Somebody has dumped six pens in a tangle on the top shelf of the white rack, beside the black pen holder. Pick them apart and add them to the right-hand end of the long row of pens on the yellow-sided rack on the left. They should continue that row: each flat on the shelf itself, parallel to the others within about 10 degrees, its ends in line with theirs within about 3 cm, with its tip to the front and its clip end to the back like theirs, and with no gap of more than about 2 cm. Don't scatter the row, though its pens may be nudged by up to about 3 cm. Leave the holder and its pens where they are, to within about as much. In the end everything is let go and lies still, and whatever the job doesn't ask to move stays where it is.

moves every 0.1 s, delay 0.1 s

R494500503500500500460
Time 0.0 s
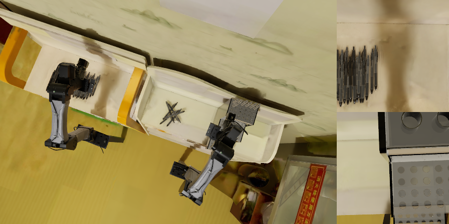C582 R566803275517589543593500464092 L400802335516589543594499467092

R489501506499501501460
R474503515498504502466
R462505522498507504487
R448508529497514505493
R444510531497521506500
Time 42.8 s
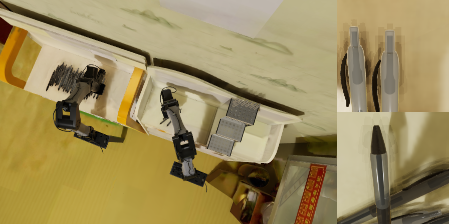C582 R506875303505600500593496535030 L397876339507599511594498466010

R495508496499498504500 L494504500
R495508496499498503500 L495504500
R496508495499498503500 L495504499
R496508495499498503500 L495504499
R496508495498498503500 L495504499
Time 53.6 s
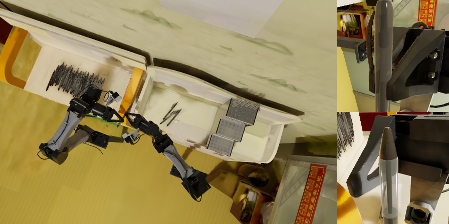C582 R449807293416510553493401507010 L445805284587533462529406485058

R504463502509504509500 L498481483499505493500
R504467501508503508500 L498484486499504494479
R504469501507503507500 L498485488499503495480
R504471500506503507500 L498486488499503495489
R504472500506503506500 L498486488499503495500
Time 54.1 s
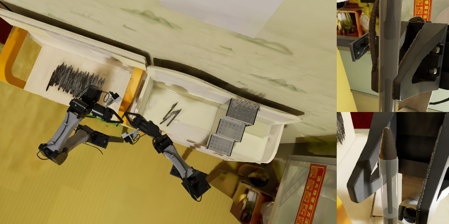C582 R449805294416506554496400504010 L445803282587530461526405485035

R504473500506503506500 L498487488499503495500
R504473500506503506500 L498487489499503495500
R504473500505502506500 L498487489499503496500
R503473500505502506500 L498487489499503496500
R503473499505502506500 L498488489500502496472
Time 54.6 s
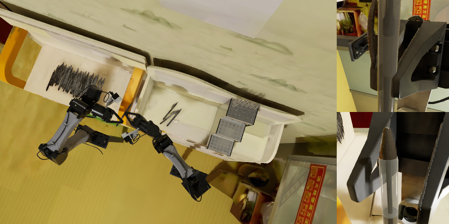C582 R449804294417505555496400503010 L445803282587530460526405485035

R503473500505503506500 L498488489500503496472
R504473500505503506500 L498488489499503496487
R503476500505502505500 L499487489499503496500
R503476499505502505500 L499487489499503496500
R503476499505502505500 L499487489499503496500
R503476499505502505500 L499487489499503496500
R503476499505502505500 L499487489499503496500
R503476500505502505500 L499487489499503496500
R503476500505502505500 L499487489499503496500
R503477500504502505500 L499487489499503496500
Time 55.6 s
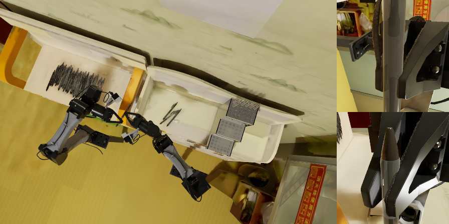C582 R449803294416504555497400503010 L445803282587530461526405484010

R504477500504502505500 L499488490499502496500
R504479502504503505500 L499490492498502496500
R504480503504503504500 L500491494498502497500
R505481504504503504500 L500492495498502497500
R505481504503503504500 L500492495498502497500
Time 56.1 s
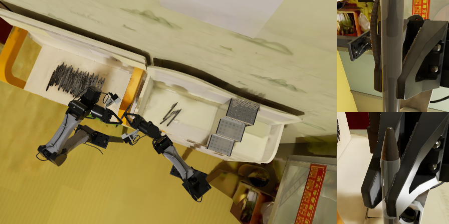C582 R448802293416503554497400502010 L445802281587530461525405484010

R505481504503503504500 L500492495498502497500
R505481504503503504500 L500493495498502497500
R505481504503503504500 L500492495498502497500
R505482504503503504500 L500493495498502497500
R504482504503503504500 L500493495499502497500
R504482503503503504500 L500493495499502497500
R504483503503503504500 L500493496499502497500
R504483504503503504500 L500493495499502497500
R504483503503503504500 L500493496499502497500
R504483503503503504500 L500493496499502497500
R504483503503503504500 L500494496499502497500
R504483504503503504500 L500494496499502497500
R504484504503503504500 L500494496499502497500
R503484504503503504500 L500494496499502497500
R503484503503502503500 L500494496499502497500
R503485503503502503500 L500495496499502498500
R503485504503502503500 L500495497
R503486504503502503500 L500497497
R502488504502502503500 L500498498
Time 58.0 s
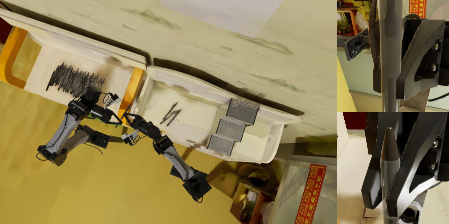C582 R449801292416502554498400501010 L445800280587528460523404484010

R502489504502502503500 L500499498
R502489504502502503500 L500499498
R502488504502502503536 L500499498
R503489504502503503536 L500499498
R503491505501503502522
R502496502 L499504504
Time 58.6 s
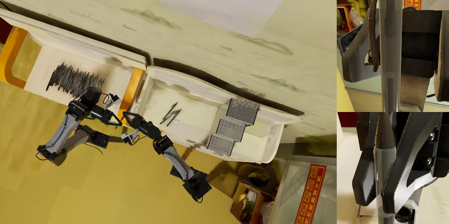C582 R449799293417499556500400499044 L445799278587524456520403486010

R500497500 L500505506503497502500
R500497500 L500506506502497502500
R505496496 L500506507502497502500
R511495493 L500506506502497503500
R526502490488501503500 L497506509508496501500
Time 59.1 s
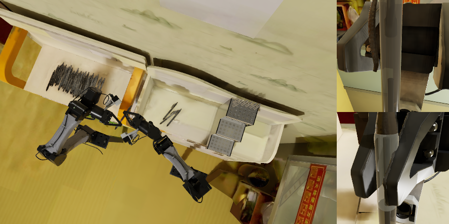C582 R450797293418498558501400498045 L445798278587524456519403486010

R539513488477502504500 L494505513515495499500
R543534494458507508500 L489506520527492498500
R538554500442510511500 L484506525538490497500
R528575506430514514500 L475510532554488500500
R526585509423518515500 L468515538565487505500
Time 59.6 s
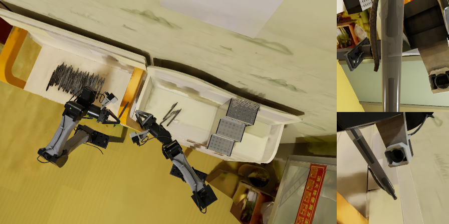C582 R465795293425505566516405525045 L442797282591525466513407465010

R527579508424526518500 L460525547568488517500
R528572508426532519500 L454533553566489528500
R530573504429538518500 L447545559550489539500
R532575501430542517500 L441554562535487546500
R536573495433547516500 L438563564514483549500
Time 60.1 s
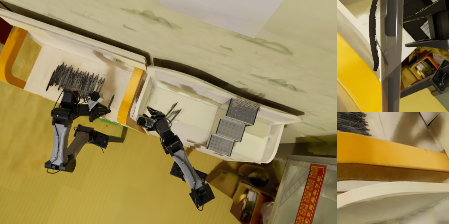C582 R474816298443545569554457573045 L429802298587549510534458416010

R538571491436551514500 L437568565499479548500
R540568485440556512487 L438573565489474545500
R541566481443559509487 L440574566486470542500
R544565476448563505492 L444579562486466539500
R547564472451566502500 L447585556486463537500
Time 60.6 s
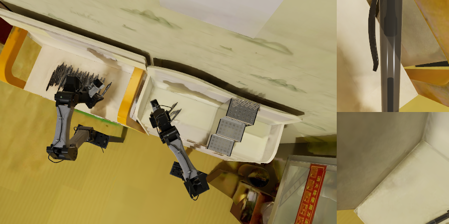C582 R485834299470579554593512534033 L413826318552584514565473429010

R548566467456567498500 L453589545490465534500
R549568464460566494500 L457589539494468532500
R543569464468556492500 L463582530499474526500
R537567466474545491500 L468573524503479522500
R529558469481531492500 L474557519506484517500
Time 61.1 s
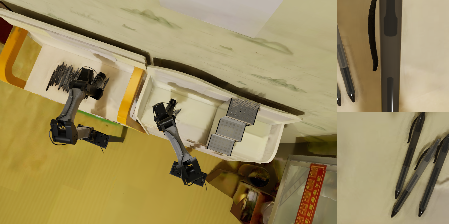C582 R498857295502597526587511451032 L403861327519598504589485457010

R524555469484520492500 L479546516507488514500
R518545474488512494500 L482535514508490512500
R514538479490507495500 L482529511507492511500
R512532481491504496500 L483525508505493510500
R511530480491502496500 L483523507504493510500
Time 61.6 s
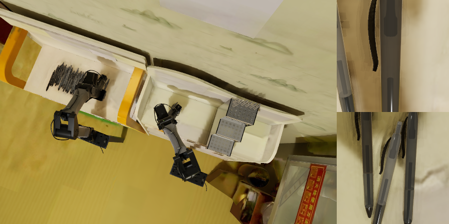C582 R501868292509598520578506437032 L402872329515599508592489461010

R512526479490501496500 L483518505503494509500
R512522478489501495500 L483514503503494509500
R512520478489501495500 L482511503503494510500
R512519477489501495500 L481511502502494510500
R512519477488501495500 L481511501502494510500
